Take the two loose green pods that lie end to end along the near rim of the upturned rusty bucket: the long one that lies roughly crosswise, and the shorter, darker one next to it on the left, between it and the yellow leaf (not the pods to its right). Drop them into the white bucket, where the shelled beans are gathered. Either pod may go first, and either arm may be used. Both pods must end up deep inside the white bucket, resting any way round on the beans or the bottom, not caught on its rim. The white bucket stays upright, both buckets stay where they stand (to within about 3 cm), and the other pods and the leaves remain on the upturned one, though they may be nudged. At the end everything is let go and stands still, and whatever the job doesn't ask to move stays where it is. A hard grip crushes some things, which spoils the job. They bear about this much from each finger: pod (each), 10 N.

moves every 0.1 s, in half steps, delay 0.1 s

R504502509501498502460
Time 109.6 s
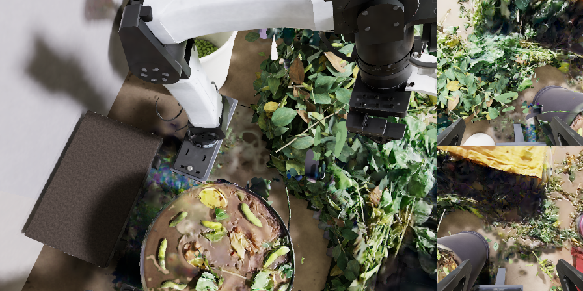C575 R509613168544588483467499406095 L560617295543589485466500406095

R511506518502494501460
R527518555508484506460
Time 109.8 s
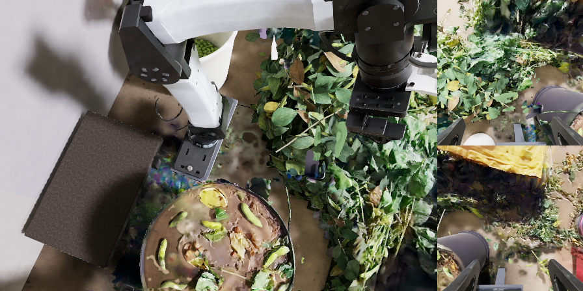C575 R509613168544588483467499406066 L560617295543589485466500406095

R542530590513474511470
R545546627515466517480
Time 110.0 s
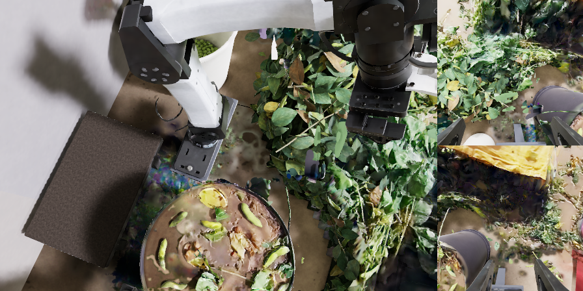C575 R512613173544589487473499404039 L560617295543589485466500406095

R537556641516464523494
R518558650515466525500
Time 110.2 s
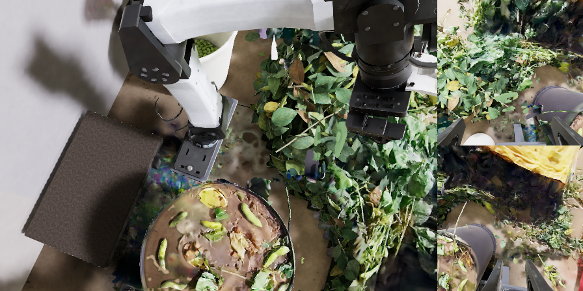C575 R517616184542591495486501401026 L560617295543589485466500406095

R506556651511468526500
R486556651507468527500
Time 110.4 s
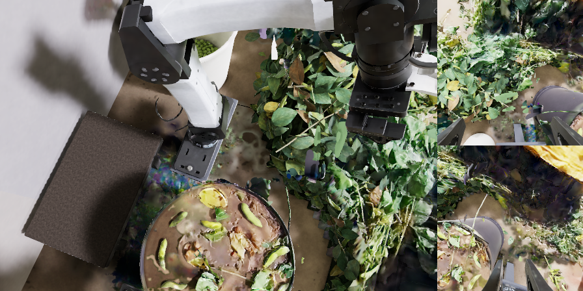C575 R519620197537593503499504400026 L560617295543589485466500406095

R473554650503468528500
R453554645499470529500
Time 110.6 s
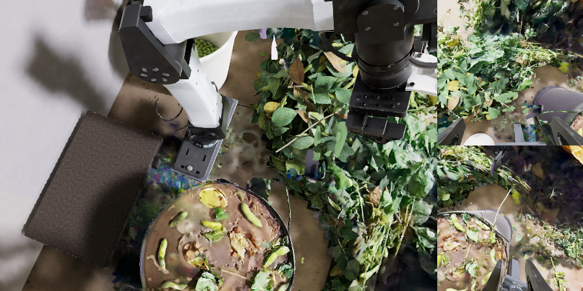C575 R519624210531595509511506401026 L560617295543589485466500406095

R439554640497470530500
R420556628493470529500
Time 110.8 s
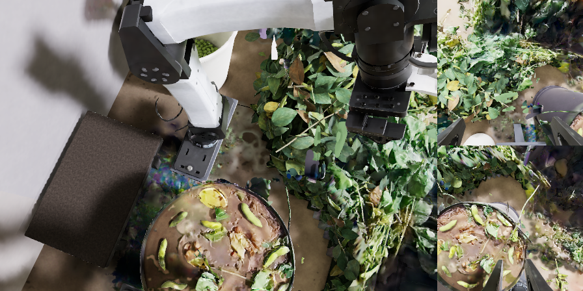C575 R516627224524596513523507403026 L560617295543589485466500406095

R410554621489470528500
R394554610484470527500
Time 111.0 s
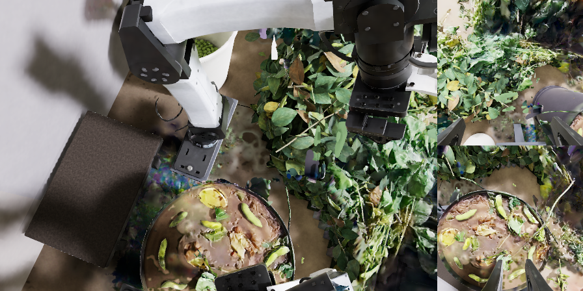C575 R511631236517597515534508406026 L560617295543589485466500406095

R386552602481470523500
R377552582476470521500
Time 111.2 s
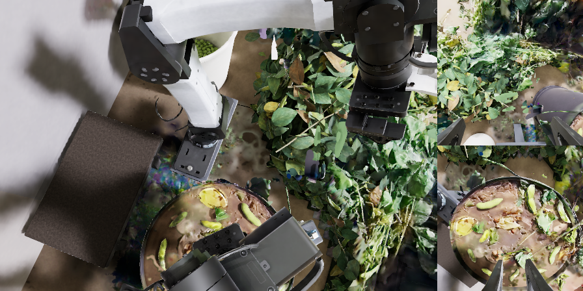C575 R503635247510599514545508411026 L560617295543589485466500406095

R373548566475472517500
R391542543477478514500
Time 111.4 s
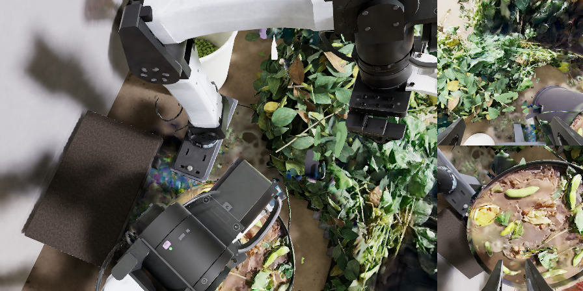C575 R493638256505599511555506417026 L560617295543589485466500406095

R409536524478484510500
R443526503481494507500
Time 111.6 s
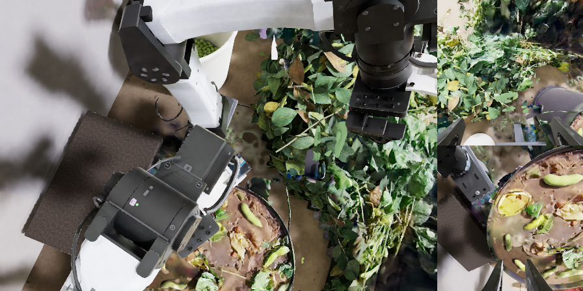C575 R483641261501600507563505423026 L560617295543589485466500406095

R464518491483500505500
R481512482486504504500
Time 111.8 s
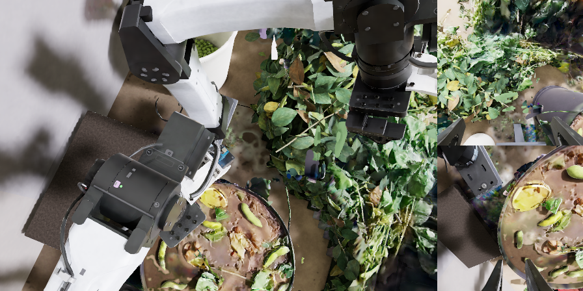C575 R479642263500600505565504424026 L560617295543589485466500406095

R489510480486504504500
R491510480488504503500
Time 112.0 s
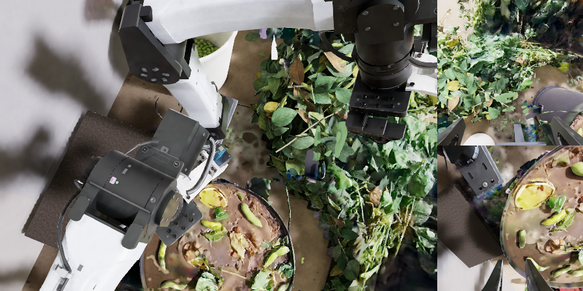C575 R479642264500600505565503424026 L560617295543589485466500406095

R493508479488502503500
R493508479488502503500
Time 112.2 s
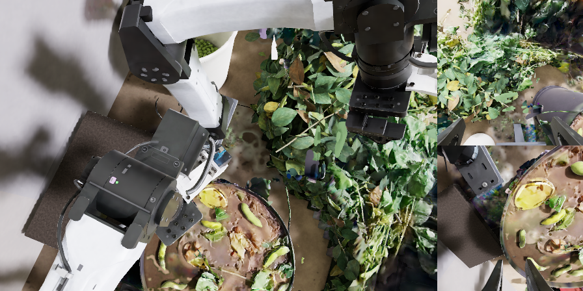C575 R479642264500600505565503424026 L560617295543589485466500406095

R491508480488502503500
R492508484488502503500
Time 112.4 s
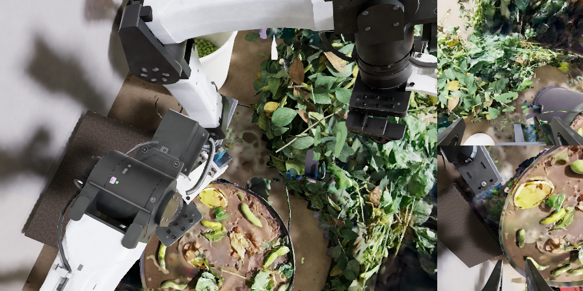C575 R478643263500600504564503423026 L560617295543589485466500406095

R495506487492500502500
R498504492
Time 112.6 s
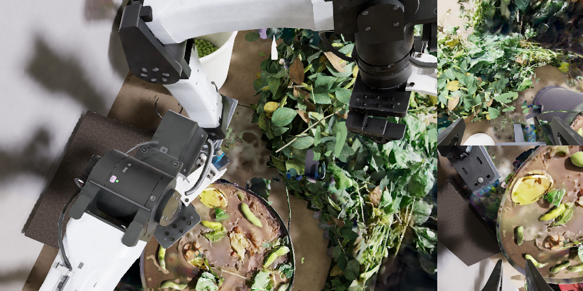C575 R478643262499600501564501423026 L560617295543589485466500406095

hold
hold
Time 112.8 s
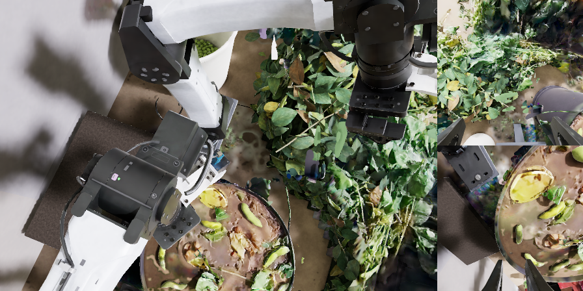C575 R478644261499600499564500423026 L560617295543589485466500406095

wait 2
R503506497
R506512492
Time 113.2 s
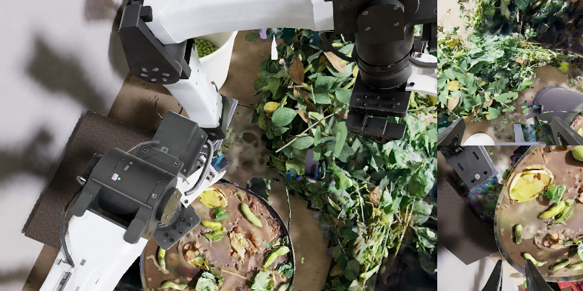C575 R477644261499600499564500423026 L560617295543589485466500406095

R508532492
R511546495
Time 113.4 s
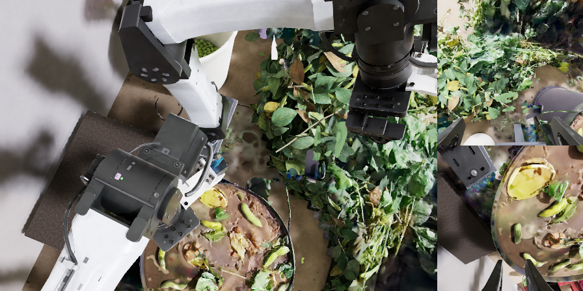C575 R477646260498600496564499423026 L560617295543589485466500406095

R513550501508500498500
R515546511511500495500
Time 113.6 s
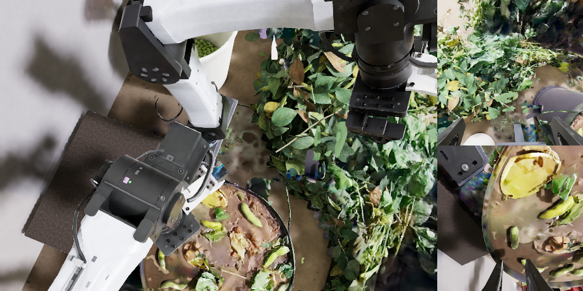C575 R477651257497600494564498423026 L560617295543589485466500406095

R515532519513498495500
R513522519513498495500
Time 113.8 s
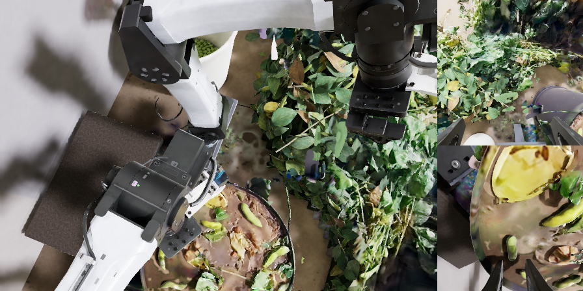C575 R477655257496600494564497423026 L560617295543589485466500406095

R513508519513498495500
R510506516511500495500
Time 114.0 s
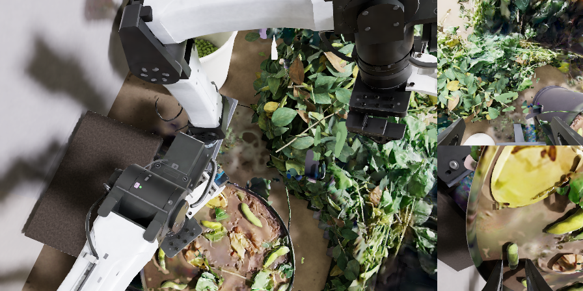C575 R477657257497600495564498423026 L560617295543589485466500406095

R510506516509500496500
R510506516509500496500
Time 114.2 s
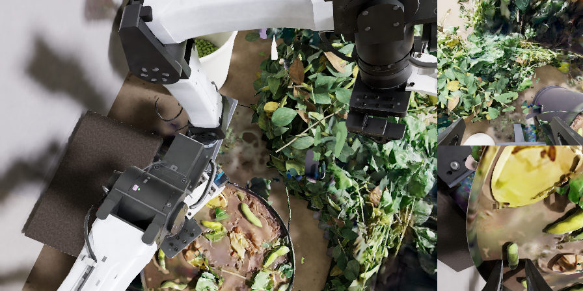C575 R477657257497600495564498423026 L560617295543589485466500406095

R510506516508500498500
R510504516508500498500
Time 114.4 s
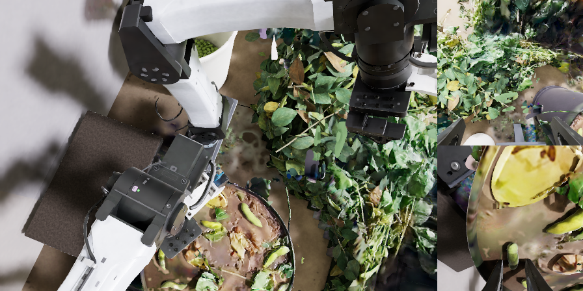C575 R477657257497600496564499423026 L560617295543589485466500406095

R510504516508500498500
R510504516508500498500
R510504514507500496500
R510504514505500497500
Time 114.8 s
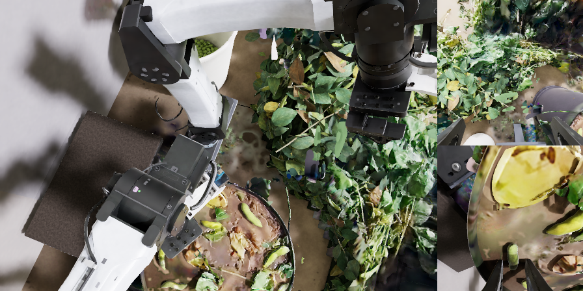C575 R477657257497600496564499423026 L560617295543589485466500406095

R507504513505500497500
R507504511
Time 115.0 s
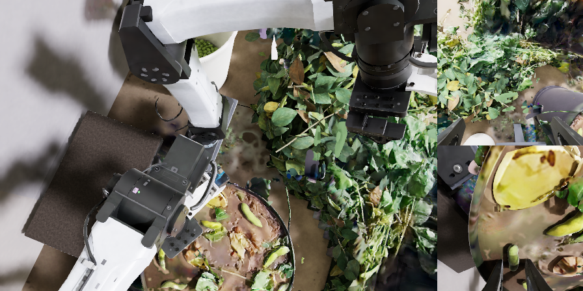C575 R477657257497600497564499423026 L560617295543589485466500406095

R507504513
R507504511
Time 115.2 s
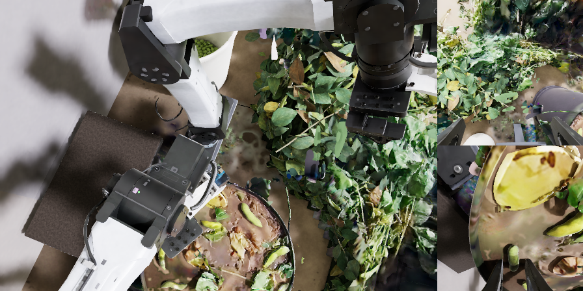C575 R478657257498600497564500423026 L560617295543589485466500406095

R506504509
R506504509
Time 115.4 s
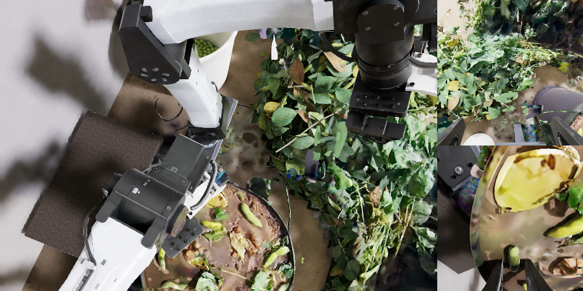C575 R478657258498600498564500423026 L560617295543589485466500406095

R506504507
R505504505
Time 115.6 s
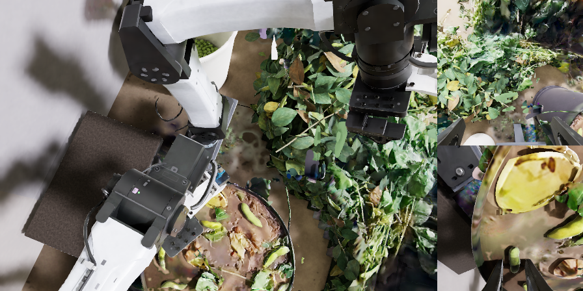C575 R478657258498600498564500423026 L560617295543589485466500406095

R503504505
R503504505
R503504505
R503504503
R503504503
R503504503
R503504503
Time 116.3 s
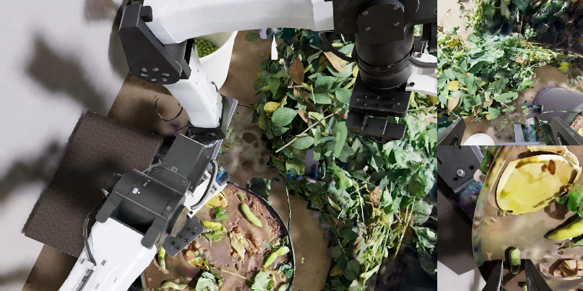C575 R478657258498600499564500423026 L560617295543589485466500406095

R503504503
R503504503
R503504503
R503504503
R503504503
R502502501500500500483
R502498501500500500483
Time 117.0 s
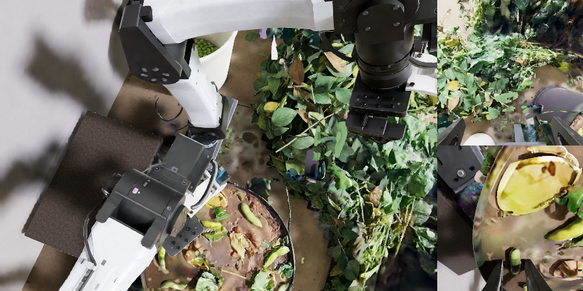C575 R478657259498600500564501423022 L560617295543589485466500406095

R503498497498500501491
R498498494
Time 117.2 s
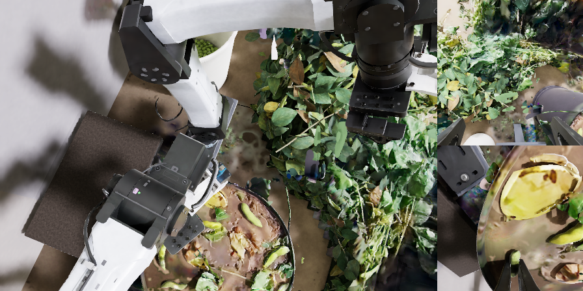C575 R479657259499600501564501423010 L560617295543589485466500406095

R498490494
R498482494
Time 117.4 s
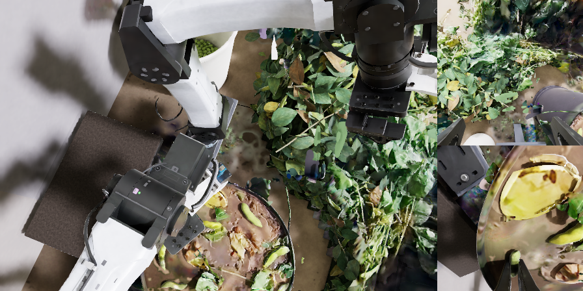C575 R479657259499600501564501423010 L560617295543589485466500406095

R498456494
R498432494
R496426491
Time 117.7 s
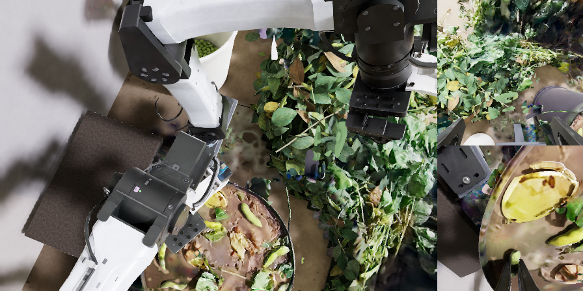C575 R479655261500600502564502423010 L560617295543589485466500406095

R490438478491500504500
R483464467487500505500
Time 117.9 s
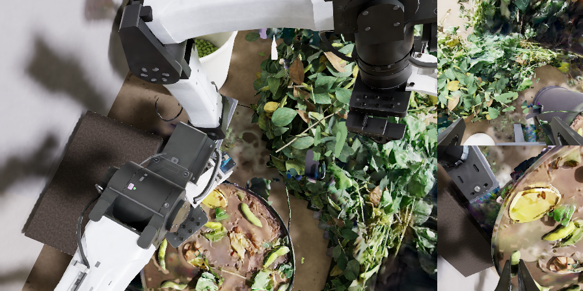C575 R481650263501600506564503423010 L560617295543589485466500406095

R483478467485500506500
R484484471487500505500
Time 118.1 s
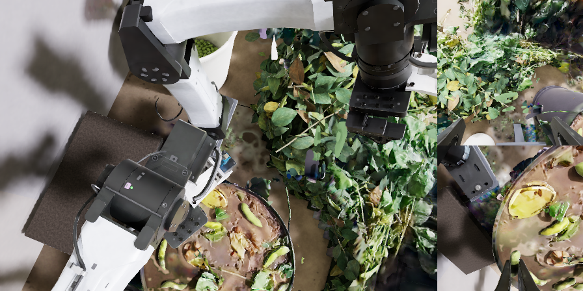C575 R480648262501600504564503423010 L560617295543589485466500406095

R485484475489500505500
R486482477491498504500
